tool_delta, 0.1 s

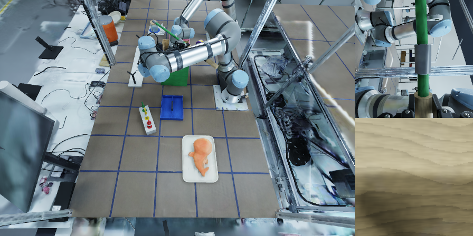R -37 988 1128, -16 99 -5, -99 -16 4, 31. L 75 586 804, 75 1 66, 2 -100 0, 24. Camera 1014, 3 87 48, 100 -3 0

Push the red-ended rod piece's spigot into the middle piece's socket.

R500500500500500501469 L500500500500500500476
